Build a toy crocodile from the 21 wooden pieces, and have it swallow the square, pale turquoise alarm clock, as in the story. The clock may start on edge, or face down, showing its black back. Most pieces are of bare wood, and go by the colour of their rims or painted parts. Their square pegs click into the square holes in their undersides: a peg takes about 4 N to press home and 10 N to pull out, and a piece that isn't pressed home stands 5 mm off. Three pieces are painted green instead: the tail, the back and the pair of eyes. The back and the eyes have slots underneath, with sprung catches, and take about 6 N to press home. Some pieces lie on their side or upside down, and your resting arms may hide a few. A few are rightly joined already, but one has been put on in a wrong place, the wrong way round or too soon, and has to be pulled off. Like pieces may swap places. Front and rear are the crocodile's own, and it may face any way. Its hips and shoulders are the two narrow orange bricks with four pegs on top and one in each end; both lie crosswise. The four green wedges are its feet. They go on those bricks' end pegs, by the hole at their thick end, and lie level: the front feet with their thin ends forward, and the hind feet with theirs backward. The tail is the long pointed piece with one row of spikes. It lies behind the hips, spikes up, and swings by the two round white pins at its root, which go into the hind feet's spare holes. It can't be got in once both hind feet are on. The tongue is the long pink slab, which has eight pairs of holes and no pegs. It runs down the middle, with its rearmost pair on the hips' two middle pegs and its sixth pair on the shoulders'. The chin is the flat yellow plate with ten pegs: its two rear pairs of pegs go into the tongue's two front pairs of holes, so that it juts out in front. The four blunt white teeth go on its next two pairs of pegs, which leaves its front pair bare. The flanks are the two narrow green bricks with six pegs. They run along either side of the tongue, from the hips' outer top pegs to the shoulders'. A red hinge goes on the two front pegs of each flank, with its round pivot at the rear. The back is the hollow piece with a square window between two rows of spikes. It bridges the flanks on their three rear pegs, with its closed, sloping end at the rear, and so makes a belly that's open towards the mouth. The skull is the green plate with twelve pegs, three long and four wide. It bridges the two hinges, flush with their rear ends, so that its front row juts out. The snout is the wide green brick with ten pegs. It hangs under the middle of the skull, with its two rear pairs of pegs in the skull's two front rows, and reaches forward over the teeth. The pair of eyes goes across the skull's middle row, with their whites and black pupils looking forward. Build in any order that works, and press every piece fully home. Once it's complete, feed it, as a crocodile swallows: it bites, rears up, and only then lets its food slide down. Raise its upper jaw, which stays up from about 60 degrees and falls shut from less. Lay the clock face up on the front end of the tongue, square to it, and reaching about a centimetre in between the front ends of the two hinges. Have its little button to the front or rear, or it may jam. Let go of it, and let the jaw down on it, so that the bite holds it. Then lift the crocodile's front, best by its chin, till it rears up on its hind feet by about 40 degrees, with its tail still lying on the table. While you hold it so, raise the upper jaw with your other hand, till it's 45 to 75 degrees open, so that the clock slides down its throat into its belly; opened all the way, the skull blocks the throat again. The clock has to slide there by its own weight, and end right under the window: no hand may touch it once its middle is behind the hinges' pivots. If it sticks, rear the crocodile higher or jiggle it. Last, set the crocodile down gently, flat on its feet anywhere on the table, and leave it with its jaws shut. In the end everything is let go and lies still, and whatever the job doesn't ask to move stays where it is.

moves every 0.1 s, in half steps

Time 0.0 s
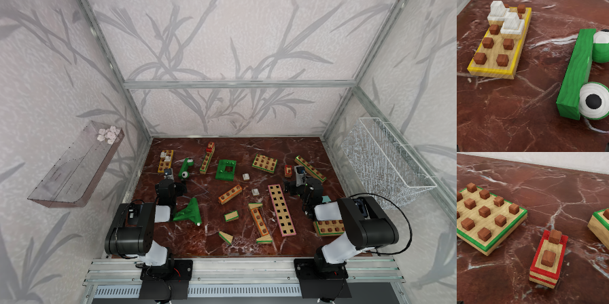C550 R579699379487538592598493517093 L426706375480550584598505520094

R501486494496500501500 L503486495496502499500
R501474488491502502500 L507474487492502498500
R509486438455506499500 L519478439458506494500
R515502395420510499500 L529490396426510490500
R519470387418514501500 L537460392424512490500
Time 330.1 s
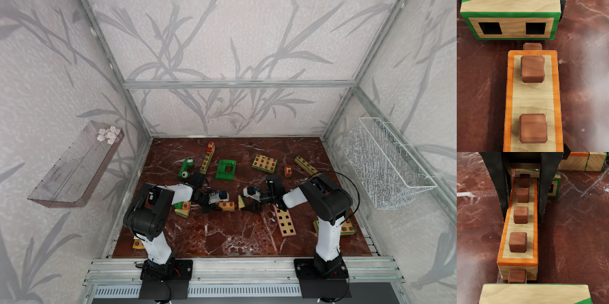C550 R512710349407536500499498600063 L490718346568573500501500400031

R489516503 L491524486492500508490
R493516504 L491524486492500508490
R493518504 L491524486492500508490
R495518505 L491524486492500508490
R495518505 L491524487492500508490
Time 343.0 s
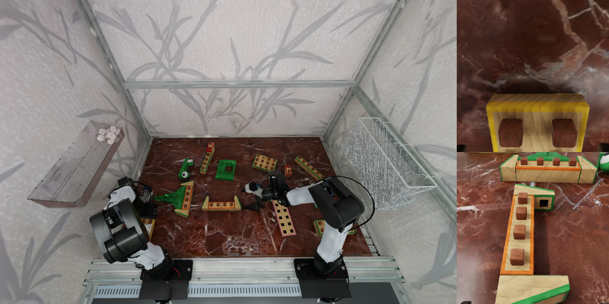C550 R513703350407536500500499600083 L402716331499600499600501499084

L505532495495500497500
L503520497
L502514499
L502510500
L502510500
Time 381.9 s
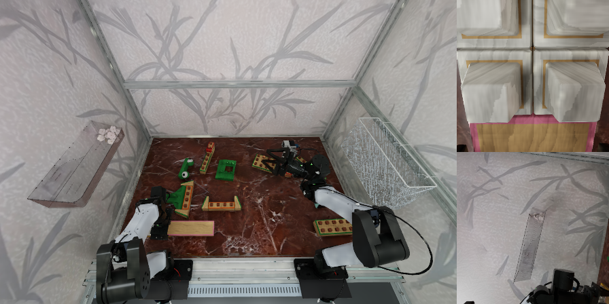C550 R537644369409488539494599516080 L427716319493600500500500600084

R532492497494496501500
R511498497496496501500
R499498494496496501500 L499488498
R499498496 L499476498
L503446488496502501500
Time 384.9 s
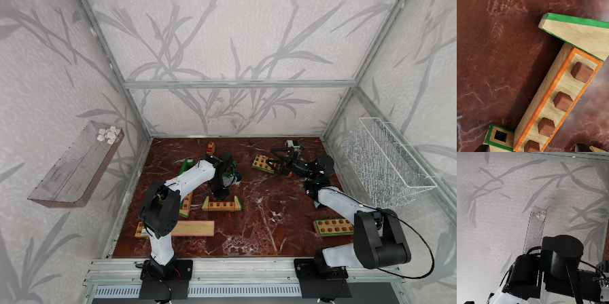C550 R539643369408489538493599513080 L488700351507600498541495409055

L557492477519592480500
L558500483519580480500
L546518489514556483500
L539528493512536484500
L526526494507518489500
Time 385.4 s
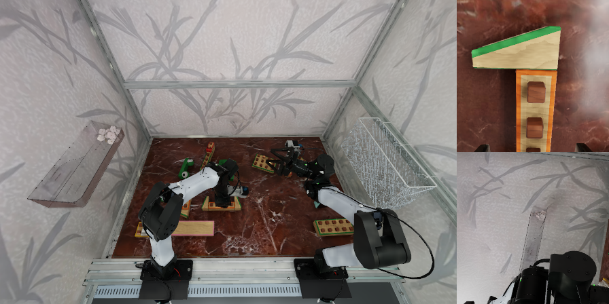C550 R539643369408489538493599513080 L494705346511599499504498400055

L518520494502508492500
L517506498502506492500
L516502500500504492500
L516500500500504492500
L516498500500504492500
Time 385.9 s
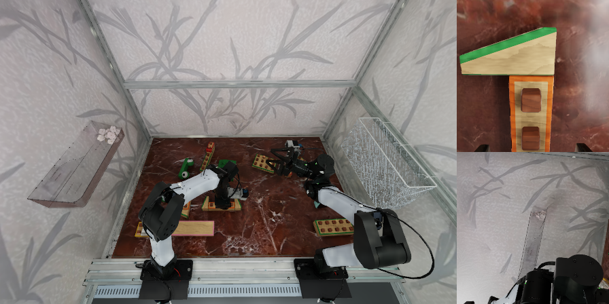C550 R539643369408489538493599513080 L494707345511599499503499400055

L515498499500504492500
L515498499500504492500
L513500499499504494500
L511498498
L506500499
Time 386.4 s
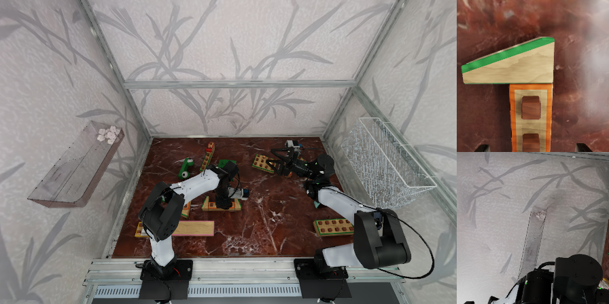C550 R539643369408489538493599513080 L496707345514599499501499400055

hold
hold
hold
hold
L504508507505500497500
L511518515507498496500
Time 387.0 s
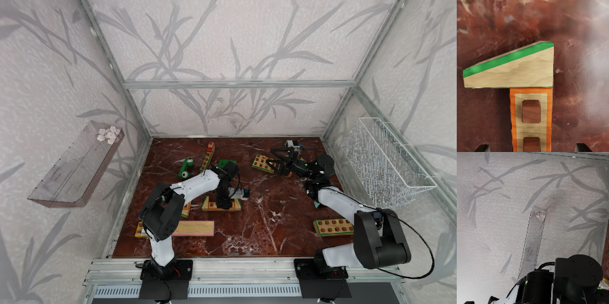C550 R539643369408489538493599513080 L496708346515599500501499400055

L511534515507498496500
L511544513505498497500
L507548506
L505546503500498500500
L502534500500498500500
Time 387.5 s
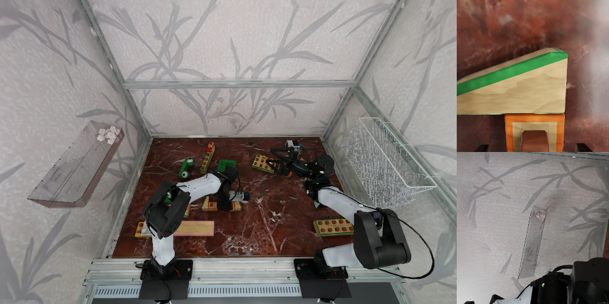C550 R539643369408489538493599513080 L497716346516599500500500400055

L499526498498498501500
L499516498
L499508498
L499504498
L499504498
L499504498
L499504498
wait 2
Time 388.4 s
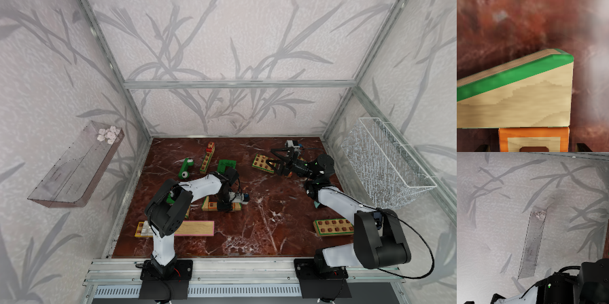C550 R539643369408489538493599513080 L497718346516599500500500400055

L500502498500498500460
L500502500500498500460
L500500500500500500463
L500500500500500500470
L500500500500500500470
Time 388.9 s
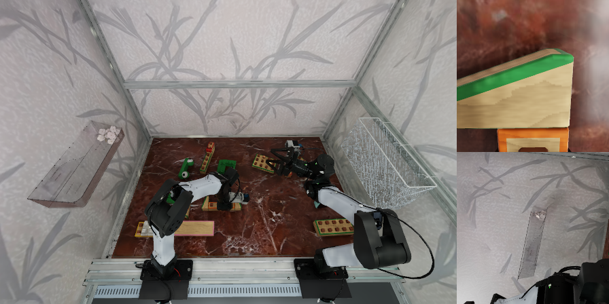C550 R539643369408489538493599513080 L497718346516599500501500400031

L500500500500500500470
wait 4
L500492500
L500482500
L500462498498492501490
L501442496497486503490
L508424500497460505490
L516414504500438508490
L528418511504420507490
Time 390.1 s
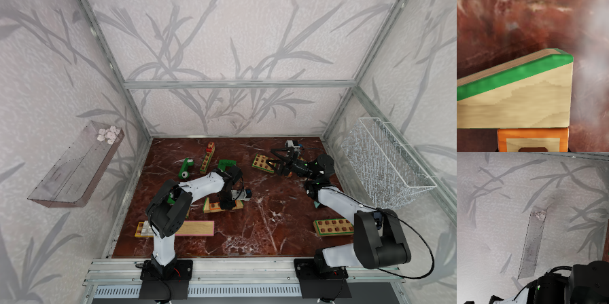C550 R539643369408489538493599513080 L500712344513599498519495402031

L535424517509410506490
L540440522512408503490
L543454525513408499490
L545476527513410497490
L549492528512412495490
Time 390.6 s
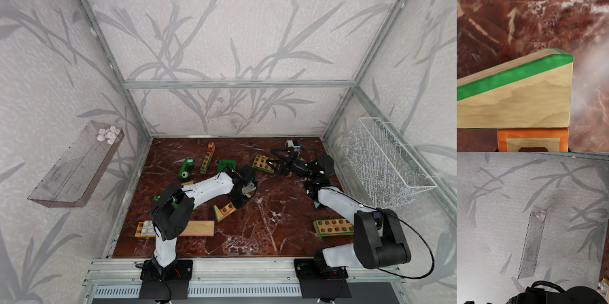C550 R539643369408489538493599513080 L509706345511599506560498420031

L549514526512420493490
L552524531515426489490
L542530529516446492490
L531534524514464495490
L510526519510482500490
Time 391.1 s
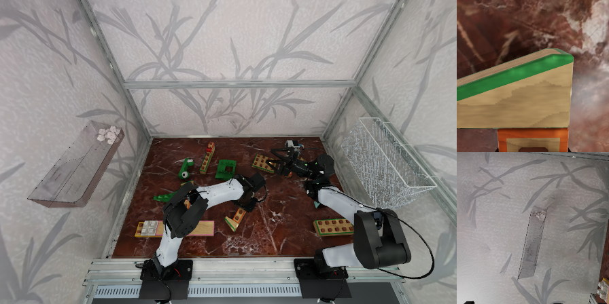C550 R539643369408489538493599513080 L518714344510599511586497448031

L495518513507492504490
L492506515507498504490
L494496515509498504490
L496494517510498502490
L496494517510498502490
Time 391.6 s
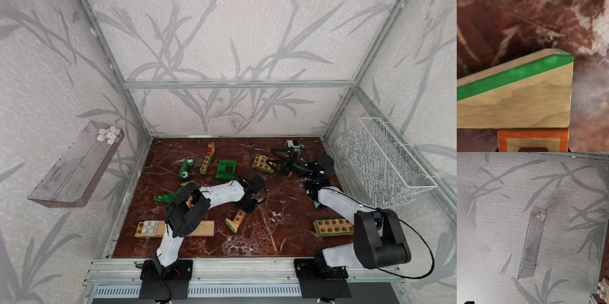C550 R539643369408489538493599513080 L518717344509599511586497450031

L496494517510500502490
L496492516509500504490
L497492514507500504490
L497492512
L501494506
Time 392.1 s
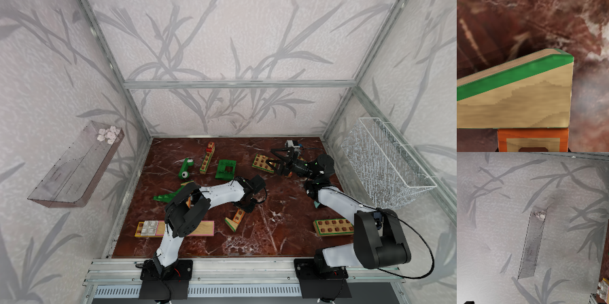C550 R539643369408489538493599513080 L517717345507599514587501450031

L501494504
L503494505
L503494503
L503494503
hold
